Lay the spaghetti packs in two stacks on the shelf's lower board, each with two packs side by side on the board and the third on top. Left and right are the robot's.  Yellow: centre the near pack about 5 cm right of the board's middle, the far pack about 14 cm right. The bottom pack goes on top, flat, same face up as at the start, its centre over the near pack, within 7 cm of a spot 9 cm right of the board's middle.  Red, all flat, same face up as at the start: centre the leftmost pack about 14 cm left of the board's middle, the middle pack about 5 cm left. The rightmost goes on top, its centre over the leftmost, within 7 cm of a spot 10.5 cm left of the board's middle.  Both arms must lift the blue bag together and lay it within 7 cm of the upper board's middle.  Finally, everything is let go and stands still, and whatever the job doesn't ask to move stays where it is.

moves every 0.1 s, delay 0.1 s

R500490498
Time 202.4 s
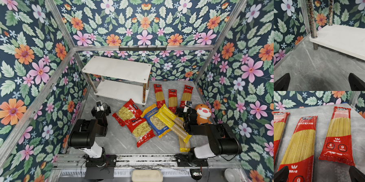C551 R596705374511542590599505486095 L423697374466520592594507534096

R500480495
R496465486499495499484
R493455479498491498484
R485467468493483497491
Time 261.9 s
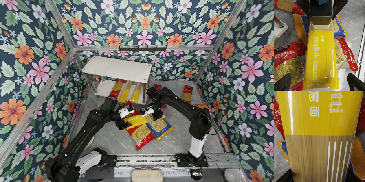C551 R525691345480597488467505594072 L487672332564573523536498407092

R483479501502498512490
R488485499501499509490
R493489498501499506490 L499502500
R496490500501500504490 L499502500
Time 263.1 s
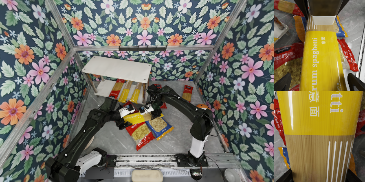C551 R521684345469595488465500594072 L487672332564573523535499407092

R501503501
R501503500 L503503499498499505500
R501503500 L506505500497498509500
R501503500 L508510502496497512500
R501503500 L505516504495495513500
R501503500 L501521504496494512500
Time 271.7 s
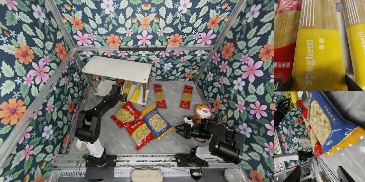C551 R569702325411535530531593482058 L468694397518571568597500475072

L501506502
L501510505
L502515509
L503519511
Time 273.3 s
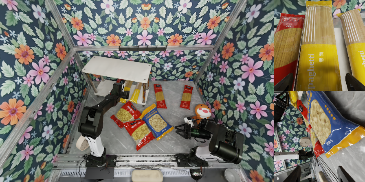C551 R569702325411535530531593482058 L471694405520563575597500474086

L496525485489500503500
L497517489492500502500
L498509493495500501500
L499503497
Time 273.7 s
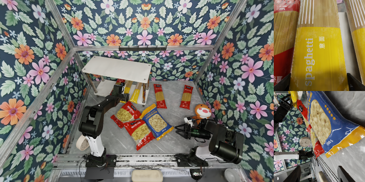C551 R569702325411535530531593482058 L470700402518571568597500474086

hold
hold
L501498501
L500498502
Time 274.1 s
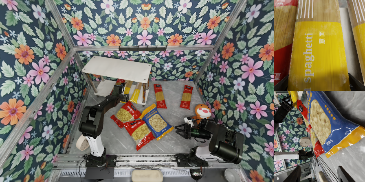C551 R569702325411535530531593482058 L470701401518571568597500474086

L500498502
L500498502
L501498502
L501498502
L500498502
L500498502
L501498501
L501498501
L500498502
L500498502
L500498502
L501498501
L500498501
L500498501
L500498502
L500488498
L499478495
L496470484
L492463473
L487459455
L483465439
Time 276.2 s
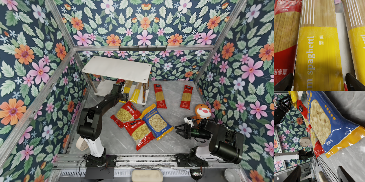C551 R569702325411535530531593482058 L469691397519569570597500474086

L481470428497500501500
L480469426496500501500
L483472424495502502460
L484480420494503504460
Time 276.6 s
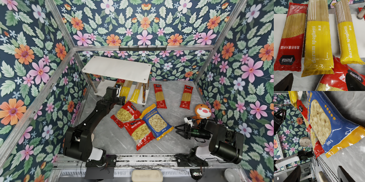C551 R569702325411535530531593482058 L464679380520567572597499474078

L502500419489510510460
L518517422485517517460
L532528426482522522460
L531533428482522526479
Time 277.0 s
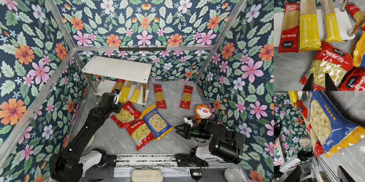C551 R569702325411535530531593482058 L471673356526572565591505458001

L526528430484521527500
L522520433487520527500
L520515438489520527500
L520516440490519527500
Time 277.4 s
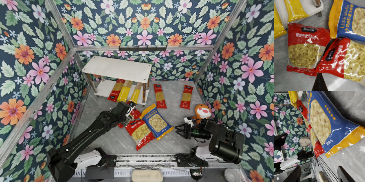C551 R569702325411535530531593482058 L484679337526583549575515435000

L519518440490518528500
L517517441490518528500
L516515443491517527500
L515513444492517527500
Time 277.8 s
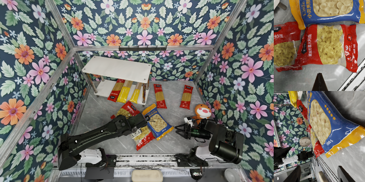C551 R569702325411535530531593482058 L501683315517593532546521414000

L513519447493517526500
L511525451494516525500
L502540463495511521500
L497549472496507517500
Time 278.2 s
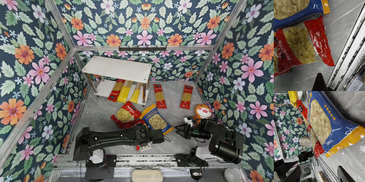C551 R569702325411535530531593482058 L511691299504597524522522405000

L492556482498502511500
L491560487499500508500
L492553491500499505500
L495544494501499503500
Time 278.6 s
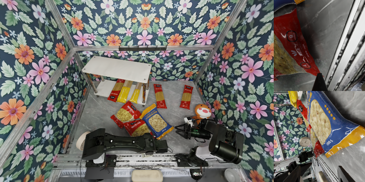C551 R569702325411535530531593482058 L511707294497598521518522404000

L495535497
L493531499501499503500
L489524503501499504500
L487517507501499505500
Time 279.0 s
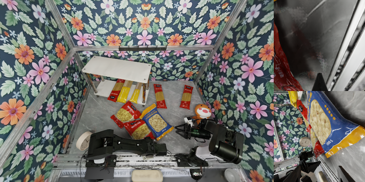C551 R569702325411535530531593482058 L514718294499598521519521404000

L484510511501500506500
L483507513501500507500
L480506514500500508500
L478506514500501509500
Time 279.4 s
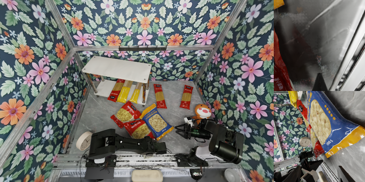C551 R569702325411535530531593482058 L515720297502598522521521404000

L479506509500501509500
L479506504500502509500
L479506501500502509500
L479506500500501509500
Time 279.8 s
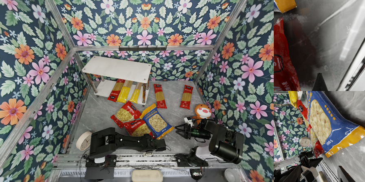C551 R569702325411535530531593482058 L515720299502598522520521404000

L479506500500501509500
L479506500500500509500
L480505500500500508500
L483504501500500507500
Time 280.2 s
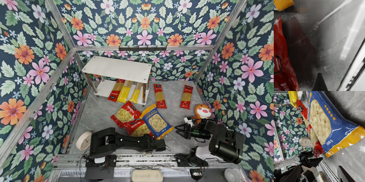C551 R569702325411535530531593482058 L514720299501598521519521404000

L487502501501500505500
L493500502501500503500
L497500502
L500499502
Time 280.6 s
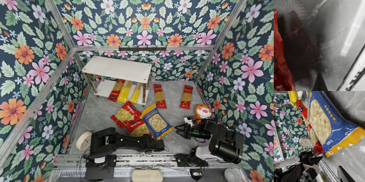C551 R569702325411535530531593482058 L510721298495598521518521404000

L501499502
L501499502
L501499501
hold
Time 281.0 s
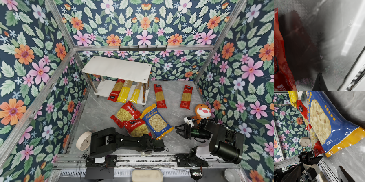C551 R569702325411535530531593482058 L510721299495598521518522404000

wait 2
L507495493
L512491486
L517475487505501499540
L522460489508503498540
L523448495513505498540
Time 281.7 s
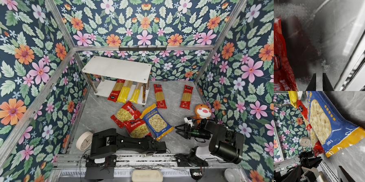C551 R569702325411535530531593482058 L513718297495597525516526405025

L522444501516506499520
L520458507521507500513
L520474510525508500500
L521490513527510501500
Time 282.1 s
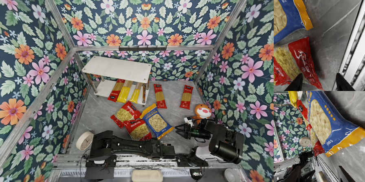C551 R569702325411535530531593482058 L522702297501591541510541409055

L525495515529511500500
L532492516530512497500
L537490516530513494500
L538490515530513494500
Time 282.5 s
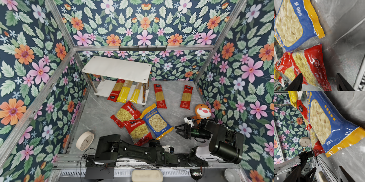C551 R569702325411535530531593482058 L528702302505574567496567426055

L537490515530513494500
L536491514530513494500
L536490512530513494500
L537491510526512493500
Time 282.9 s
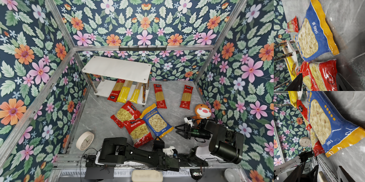C551 R569702325411535530531593482058 L534702307514556582489583445056

L538492508522510492500
L535496506515507492500
L532499505509504492500
L523497503505502492500
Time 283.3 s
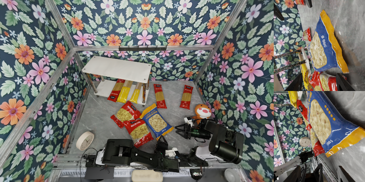C551 R569702325411535530531593482058 L543704310524538589484592465056

L516495501502501493500
L512492500501500493500
L510492500500500493500
L509493500500500493500
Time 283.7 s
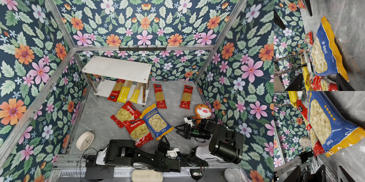C551 R569702325411535530531593482058 L545705310525536590484593467056

L509493500500500493500
L507494500500500494500
L505495500500500496500
L503496500
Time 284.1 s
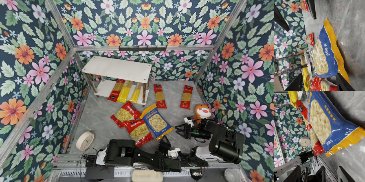C551 R569702325411535530531593482058 L546704310527535590488594467056

L502498500
L501498500
L501498500
hold
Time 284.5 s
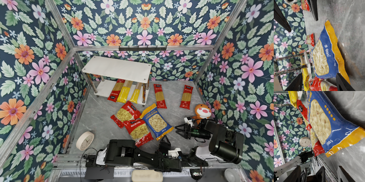C551 R569702325411535530531593482058 L547703310527535590489594467056

hold
hold
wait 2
R500506501 L500507501
R500512502 L500514503
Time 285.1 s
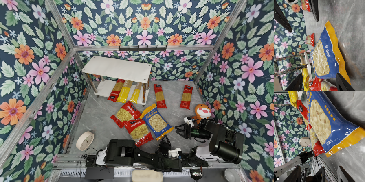C551 R569702325411535530531593482058 L547703310527535590489594467056

R499520502500501500500 L500526505
R498524502 L499537507500501501500
R497526502 L497545507500502502500
R498526504501502500500 L498545507500503502500
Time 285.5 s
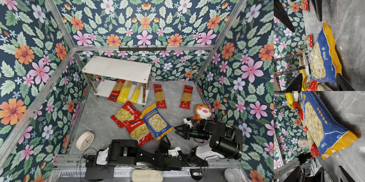C551 R569708326412536530531593480058 L548708312527534590490594467056

R498524504 L499531509
R498521505 L500520512498503499500
R498513504 L499511515497503498500
R498506503 L498511517497503500500
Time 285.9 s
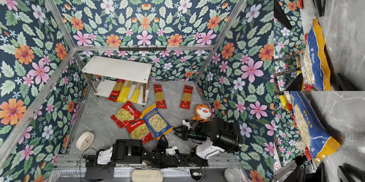C551 R569715327412536531531593479058 L546715317526532591490595470056

R498502501 L497510516497504501500
R497502499 L496510515496504502500
R497502498 L496510513496505502500
R496502497 L496510513496505503500
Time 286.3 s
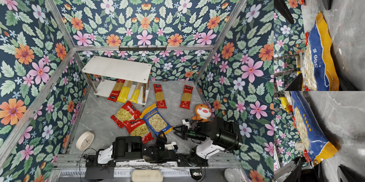C551 R569716328413536533531593481057 L545715324526531592492595470056

R497502497 L496510507496505503500
R498502497 L497510502496505503500
R499502497 L498500498504505501460
R499502497 L498490498513504498460
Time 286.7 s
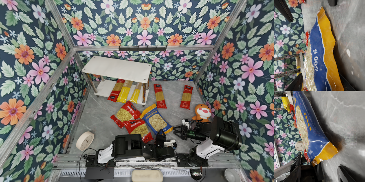C551 R569716328412535533530594482057 L545716326526531591492595471048

R499502497 L499489498512503497460
R499502497 L502487499510501495476
R500502498 L501489500506499496479
R500502498 L499490500505499496480
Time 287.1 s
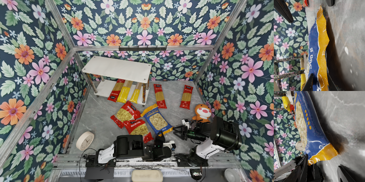C551 R569716328412534533530594482057 L545715326530524592490597478020

R500502498 L498491500504498496480
R500501498 L497492500503498496490
R500501498 L498493500502498497490
R500501498 L499494499501499497490
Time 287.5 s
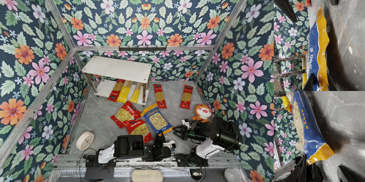C551 R569716328412534533530594482057 L544714327530522593491598480020

R500501498 L500496499
L501497498
L502498498
L502499498
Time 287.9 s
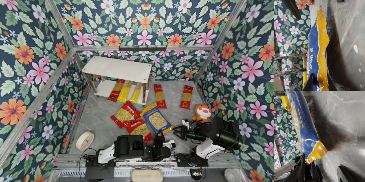C551 R569716327412534533529594481057 L544713327529520594493598481020

L502499499
hold
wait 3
R496501505
R492501510
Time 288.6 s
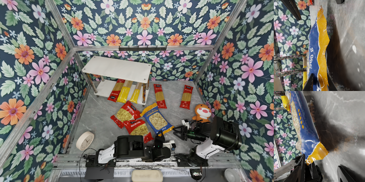C551 R568716327412534532529594480057 L544713326529520593493598481019

R488501515
R488500522502502498500
R489500527502503498500
R490499531503504497500
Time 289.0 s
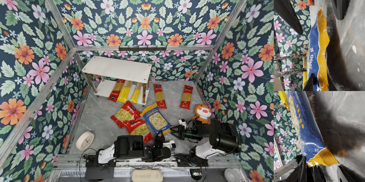C551 R563716328410533528528594479056 L544713326529520593493598481019

R494499531503504497500
R496499529504505496500
R501499524504505496500
R503499519504505497500
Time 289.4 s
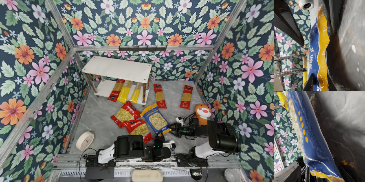C551 R559716332410534527528593478057 L544713326529520593492598481019

R504493515506505507460 L501498500
R504486512508505517460 L501498500
R502482511509503517461 L501498500
R502483512511501508474 L501497501
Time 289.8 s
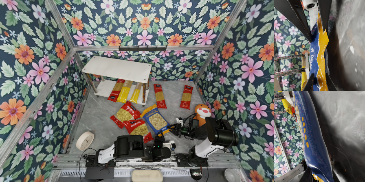C551 R559716334409527531519595474024 L544714326530521593494598480018

R504483512510501504478 L500498501
R504484512510501504478 L500498501502500503490
R504486510509500502479 L500499500501500503490
R502487509509499502490
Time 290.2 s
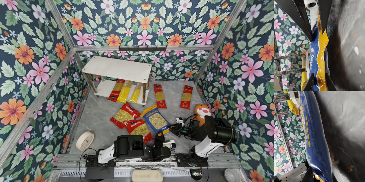C551 R559715334408523533516596475021 L544713327529520593495598480018

R502487509509499502490
R502487509509499502490
R503487508508499502490
R503489508508499501490 L500502498
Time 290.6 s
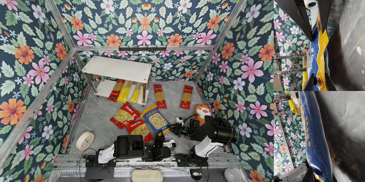C551 R559715334408522533515596476021 L544712327529520594494598481018

R502490507507499501490 L500503498
R502491507507499500490 L499504498
R501492507506499500490 L499505498
R501493506506500499490 L499506498
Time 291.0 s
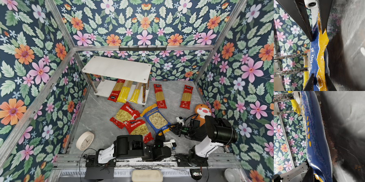C551 R559713335408521533513596477020 L544711327528519594494598482018

R502494506505500499490 L499507497
R502496505504500499490 L499507497
R502497505504500499490 L499508497499502502490
R502498505503500499490 L499508497499502502490
